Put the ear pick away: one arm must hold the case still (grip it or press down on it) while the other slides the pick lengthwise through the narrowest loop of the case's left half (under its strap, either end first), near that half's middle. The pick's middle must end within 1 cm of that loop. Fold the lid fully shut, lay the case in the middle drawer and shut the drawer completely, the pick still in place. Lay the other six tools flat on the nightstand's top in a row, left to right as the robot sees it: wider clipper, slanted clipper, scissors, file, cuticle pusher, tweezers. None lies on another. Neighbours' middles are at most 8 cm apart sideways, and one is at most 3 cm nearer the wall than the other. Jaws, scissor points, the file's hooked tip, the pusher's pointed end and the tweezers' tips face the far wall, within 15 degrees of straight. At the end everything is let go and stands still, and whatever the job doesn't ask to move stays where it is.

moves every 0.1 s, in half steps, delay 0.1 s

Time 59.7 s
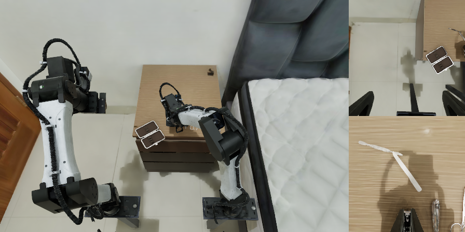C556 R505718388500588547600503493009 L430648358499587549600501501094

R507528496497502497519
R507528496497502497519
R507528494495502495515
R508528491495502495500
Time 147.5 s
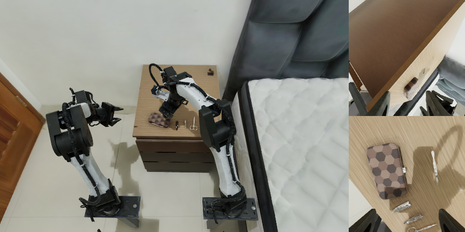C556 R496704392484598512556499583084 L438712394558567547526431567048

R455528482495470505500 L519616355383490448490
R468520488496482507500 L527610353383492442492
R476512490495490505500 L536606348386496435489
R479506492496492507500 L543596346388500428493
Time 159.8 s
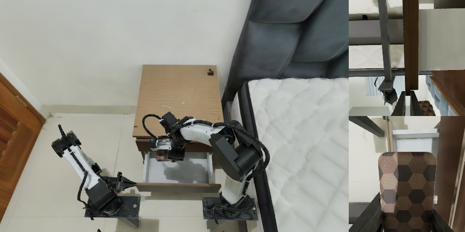C556 R501719342485599498511504599059 L453772326596529499502498600007

R484476502506496513500 L504496462495510497500
R485476504506496513500 L504496463497510497500
R486478502503496512500 L504496463497510497500
R488484501502498508500 L504496462497510497500
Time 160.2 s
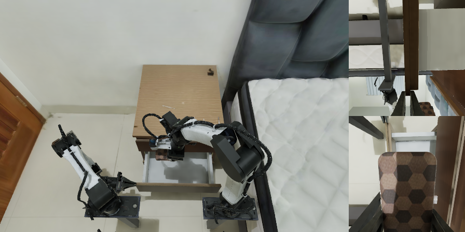C556 R500717343482598500511502599059 L453772326596529499502498600007

R494494500 L504496463497510497500
R496498501 L504496463497510497500
L504496463497510497500
L504496462495510497500
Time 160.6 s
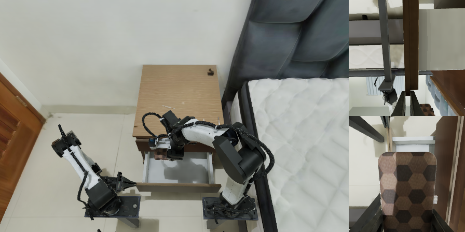C556 R499716343479598500510502599059 L453772326596529499502498600007

L502496464497510497500
L504496462497510497500
R501528502 L502496472497510497500
R499556502 L503496482495510497500
R501584502 L504496491495510497500
R504606499 L503496497495510497500
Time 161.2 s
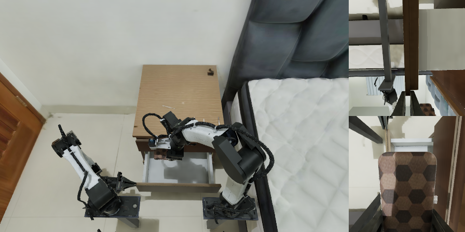C556 R499719343478597502510500600059 L453772326596529499502498600007

R502610501 L504494499495510495500
R501606504 L503494497496506495500
R498604507501498502500 L505494495496504495500
R498600507 L504494493
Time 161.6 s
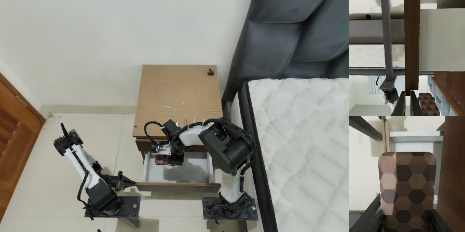C556 R499733343479598500510502600059 L453772326596529495505500600007

R500604506 L504494493
R502604506 L504494493
R502602506 L504494493
R504604501 L504494493
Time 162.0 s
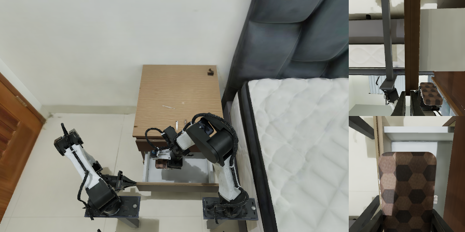C556 R498747343478598500508501600059 L453772326596529495505500600007

R506604500 L504494493
R508602500 L504494491
R506602500 L504494491
R504602505 L506494492
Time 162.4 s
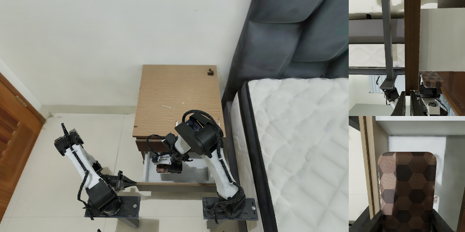C556 R499762343479598500508502600059 L453772326596528494506500600007

R499598511 L506494492
R497598511 L503496495
R500600508 L501496496
R504588505 L503496495
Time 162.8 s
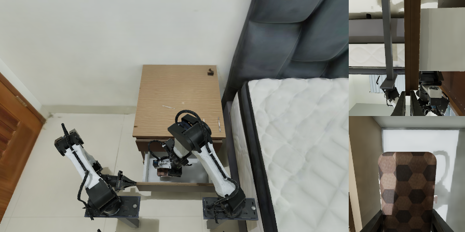C556 R498776343479598500507502600059 L453772326596528494506500600007

R506582500 L503496495
R510570499 L503496495
R510558499 L503496495
R513552494 L503496495
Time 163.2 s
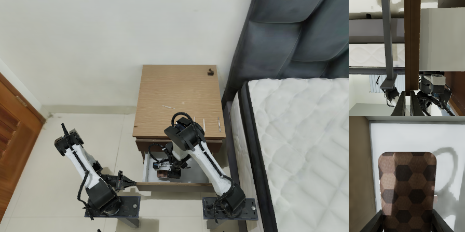C556 R497786345477597501507500600059 L453772326596528494506500600007

R516550491 L503496495
R518552489495502497500 L503496495
R519550486495502495500 L503498495
R521548486493502496500 L503496495
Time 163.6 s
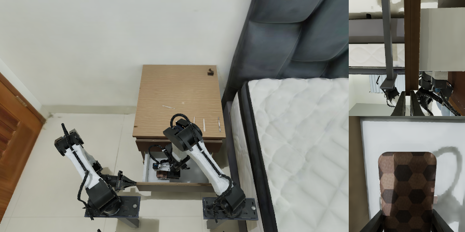C556 R496790345477597502507500600059 L453772326596528494506500600007

R521544486495502495500 L503498495
R521544486495502495500 L503498495
R523544485495502495500 L503498495
R523542485495502495500 L503498495
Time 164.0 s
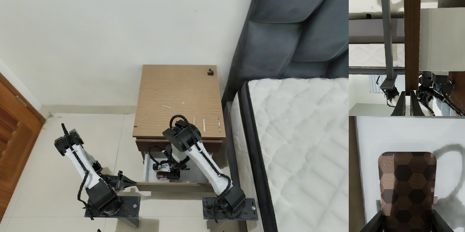C556 R496793346476597502507500600059 L453772326596528494506500600007

R522536483495504495500 L503498495
R524530483495504495500 L503498495
R524528483495504495500 L503498497
R524528483493504496500 L503498497
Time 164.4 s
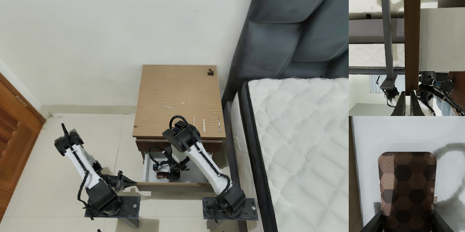C556 R496794346476597502507499600059 L453772326596528494506500600007

R526528482492504494500 L501498498
R524524483492504494500 L501498498
R514514490495502497500 L501498498
R512512492 L501498498
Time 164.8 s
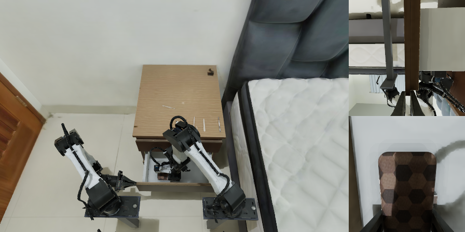C556 R497796345476597501507501600059 L453772326596528494506500600007

R512510492 L501498498
R512510492 L501498498
R512510492 L501498498
R512510492 L501498498
R512510492 L501498498
R512510492 L501498498
R512510492 L501498498
R512510492
R512510492 L501496498
R512510492498500494514 L501496498
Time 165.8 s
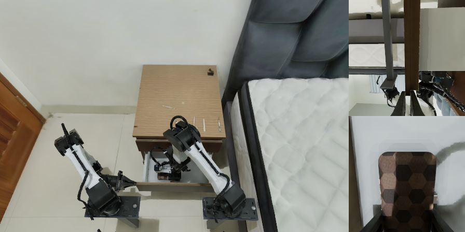C556 R497796345476597500508502600059 L453772326596528494506500600007

R512510492498500494511
R512508492498502494507 L502496499
R508500498
R506500498
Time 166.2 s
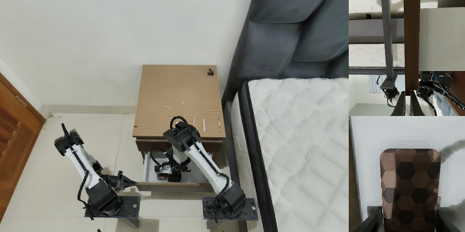C556 R498797344476597500507502600070 L453772326596528494506500600007

R506500498
R506500498
R506500498
R506500498
R506500498
R506480498
R506460498
R506450498
R501438504
R490434517
R488438518
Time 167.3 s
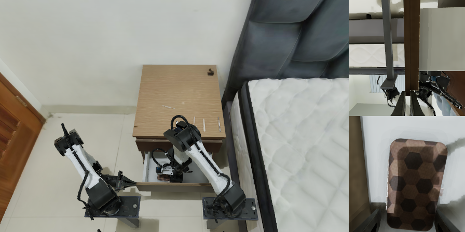C556 R500795342478598498508504600070 L453772326596528494506499600007

R488408518
R490374515
R487344518
R487336518
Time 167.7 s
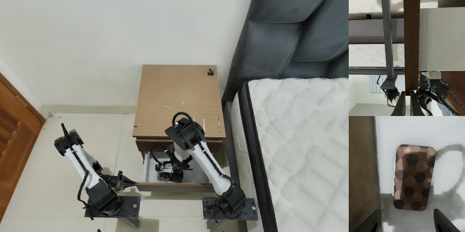C556 R500784342479598498508504600070 L453772326596528494506499600007

R491342513
R502348499
R508350491
R509344493
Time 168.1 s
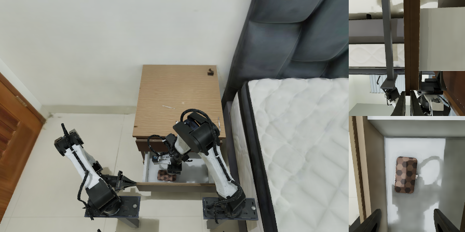C556 R497761345476597501507501600070 L453772326596528494506499600007

R513348488
R518354482494500493500
R516356483494500493500
R511352488
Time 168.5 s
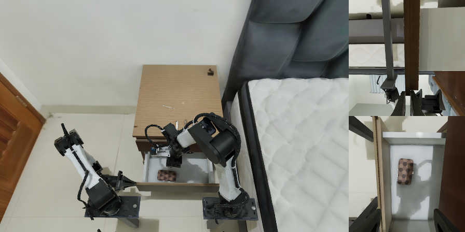C556 R497740345476597501508501600070 L453772326596528494506499600007

R508346491
R509346489
R513388486
R516430483
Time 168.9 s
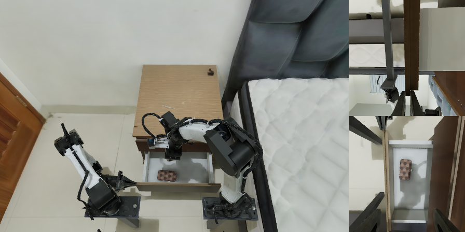C556 R496720346476597501508501600070 L453772326596528494506499600007

R517464480
R513472486
R507470494
R504468499
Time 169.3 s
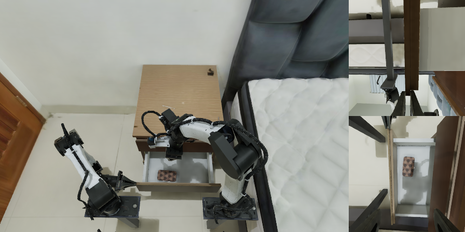C556 R498717344479598497508504600070 L453772326596528494506499600007

R501470502507500502500
R499476502507500502500
R497488505
R499496502
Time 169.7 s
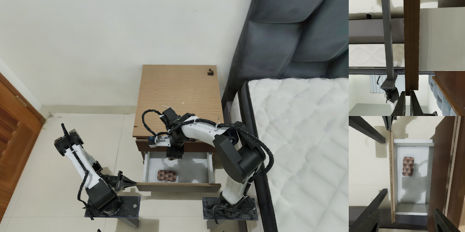C556 R498714344478598499508503600070 L453772326596528494506499600007

hold
R497500503
R497500503
R497500503
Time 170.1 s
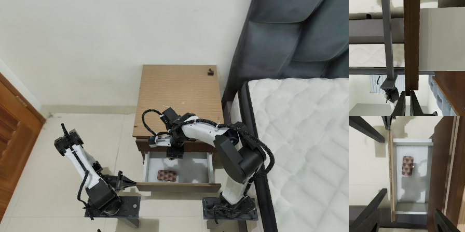C556 R499714344479598500508502600070 L453772326596528494506499600007

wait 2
L502498522
L501498548
L503498574
L503498603
L502498624502492499500
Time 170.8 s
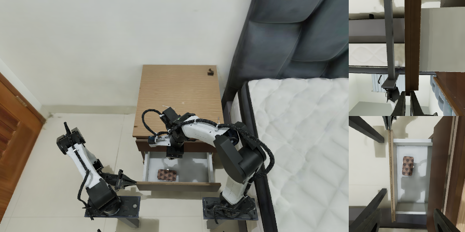C556 R499714344479598500508502600070 L453772328595528489511501599007

L502498639504486499500
L503498647504482499500
L503498649506482500500
L503498649506482498500
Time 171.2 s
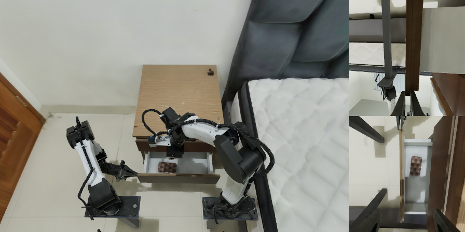C556 R499714344479598500508502600070 L453772340595528486514502599007

L505498646503480497500
L505498648503480497500
L505498642505480496500
L505498617505480496500
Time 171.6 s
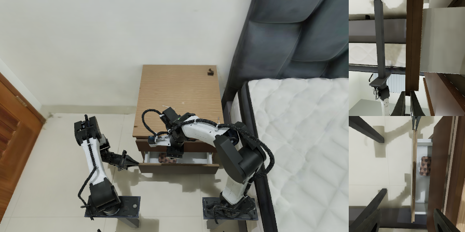C556 R499714344479598500508502600070 L454772354595529485515503599007

L504498607505480496500
L503500599505480496500
L504500594505480496500
L504500593506480498500
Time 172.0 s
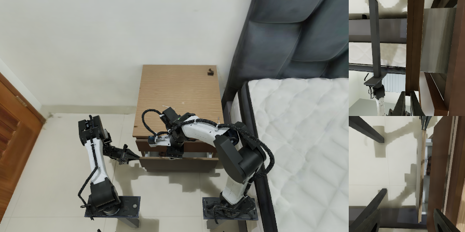C556 R499714344479598500508502600070 L454772362595528485515504599007

L503500589508480498500
L503500584508480498500
L503500584508480498500
L502500580508480498500
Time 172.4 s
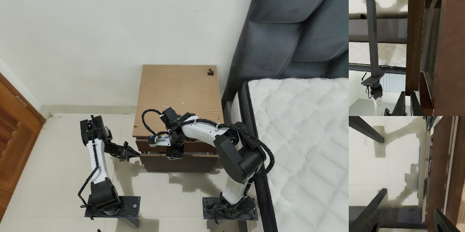C556 R499714344479598500508502600070 L454772366595529485515504599007

L502500580508482498500
L502502580508482498500
L502502579508480498500
L502502572508482498500
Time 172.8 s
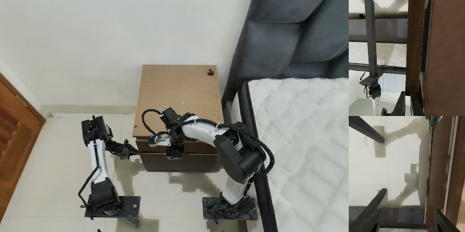C556 R499714344479598500508502600070 L454772369595528485515504599007

L502502564508482498500
L501502562508482498500
L503502560508482498500
L503502560508482498500
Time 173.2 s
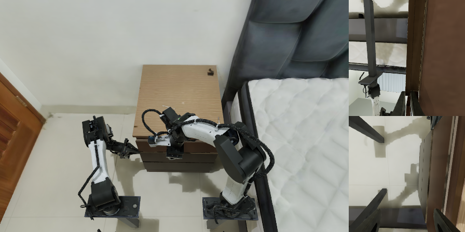C556 R499714344479598500508502600070 L454772371595528485514505599007

L503502560510482497500
L501502556510482497500
L501502554512482499500
L501502554512482499500
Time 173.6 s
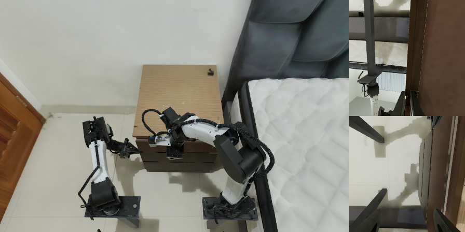C556 R499714344479598500508502600070 L454772371595528485514506599007

L501502554512482499500
L501502554514482498500
L501502554516484498500
L501502554516484499500
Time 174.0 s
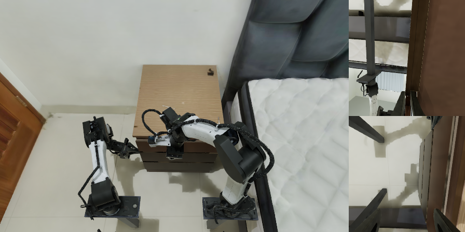C556 R499714344479598500508502600070 L454772371595527485514508599007

L501502554516484499500
L503502553516484499500
L503502553518484499500
L500502552518484499500
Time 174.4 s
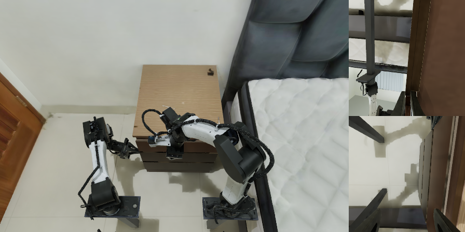C556 R499714344479598500508502600070 L454772371595527484514509599008

L500500500500500500500
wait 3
L501500502500500500514
L501500502500500500505
hold
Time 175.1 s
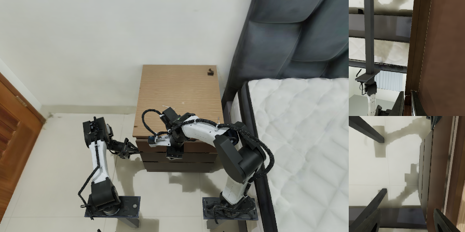C556 R499714344479598500508502600070 L454772371595527484513511599014

L499502504506500500500
L492504500506502500500
L486504502506502500500
L477502500506502500500
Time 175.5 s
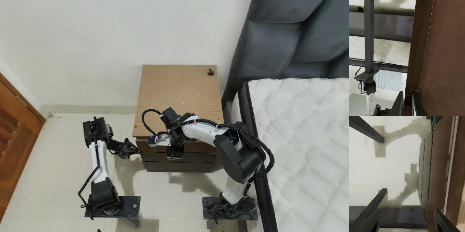C556 R499714344479598500508502600070 L454771371595526485513512598012

L473504499507502502500
L466502499507502502500
L460504499507502502500
L456504500507502502500
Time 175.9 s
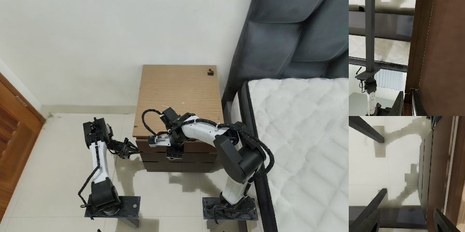C556 R499714344479598500508502600070 L453771372595526484513511598012

L465502493
L474498482
L478496473491506498500
L475494472489508499500
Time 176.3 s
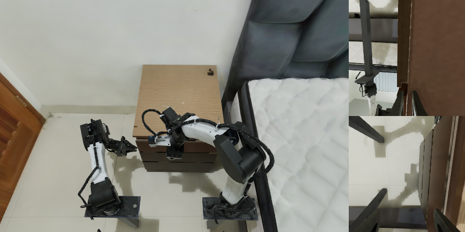C556 R499714344479598500508502600070 L449773375595528489511504599012

L470492469487508499500
L475488470487508498500
L484484465484508496500
L490482463482508495500
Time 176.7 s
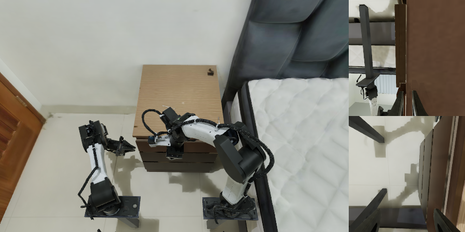C556 R499714344479598500508502600070 L446774376595530490510501600012

L493482462480508495500
L493482462480508495500
L493482462480508495500
L496480464479508493500
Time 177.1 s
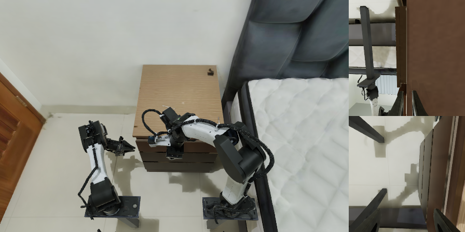C556 R499714344479598500508502600070 L446774376595531489511501599012

L499478469479506493500
L505474474479504492500
L508470479478502490500
L508468483478500490500
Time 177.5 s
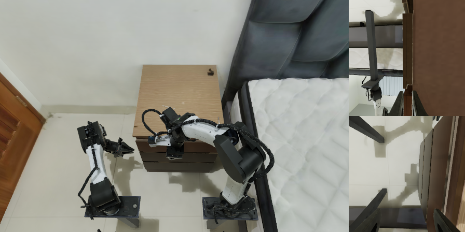C556 R499714344479598500508502600070 L444776374594532487514500599012

L508468485478498490500
L508466485478498490500
L508466485478498490500
L508466485478498490500
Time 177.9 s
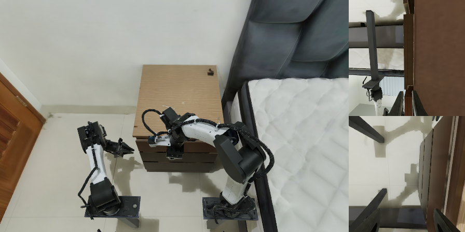C556 R499714344479598500508502600070 L444776373594532487514500599012

L507466488478498490500
L507466488478498490500
L507466488479498492500
R499478519499502504500 L507466488479498492500
R499456540500506506500 L507466490479498492500
R495452564500508508490 L503466495483498492500
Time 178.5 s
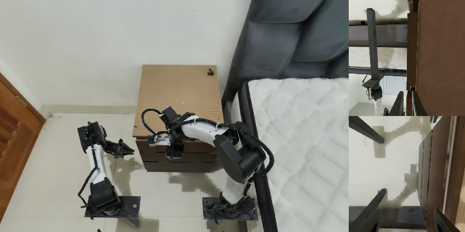C556 R498712346478598501509501600070 L445776372594531486514502599012

R500460571496508509490 L503466497483500492500
R504478565492506509495 L503466497483500492500
R506490563490504507493 L503466497483498492500
R502492564492504509493 L505466490481498491500
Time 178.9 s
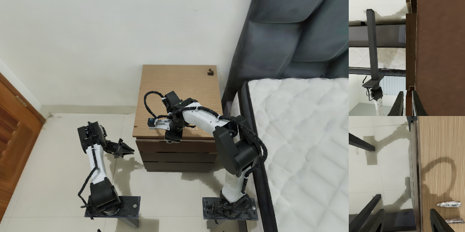C556 R497705361473596506516498599059 L445776373594532486514501599012

R498490567493504510500 L507466488481500491500
R497492570495504512493 L507468488481500491500
R498496571495506512493 L507468488481500491500
R497500570495506512500 L507468488481500491500
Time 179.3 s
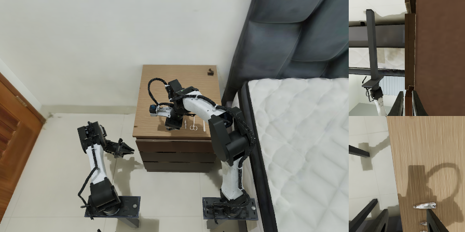C556 R497704375469595508522499598049 L445776373594532487514501599012

R495502570493506512493 L507468488481500491500
R495504570494506514493 L507468488481500491500
R496506566493504512500 L507468488481500491500
R498510565495506512494 L507468488481500491500
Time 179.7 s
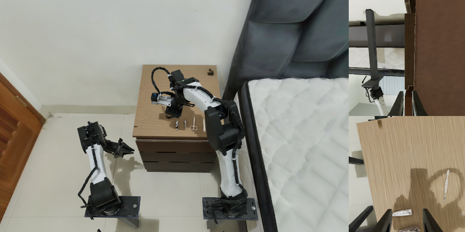C556 R496704390465593511527499596041 L445776373594532487514501599012

R496512568495506512494 L507468488481500491500
R495514555495506512500 L506468486481500491500
R495518549493506512495 L506468486481500491500
R496520538493504510495 L506468486481500491500
